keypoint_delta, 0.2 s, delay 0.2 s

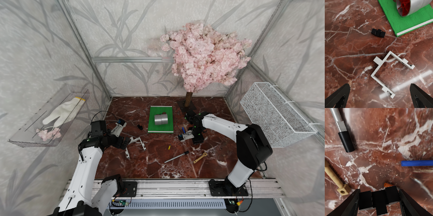R 213 731 325, 4 100 -4, -19 5 98, 56. L -246 644 303, 24 82 52, 91 0 -42, 96. Camera 797, 0 77 64, 100 0 0

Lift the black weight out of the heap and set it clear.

R634522580364474536383465456 L500500500500500500500500500
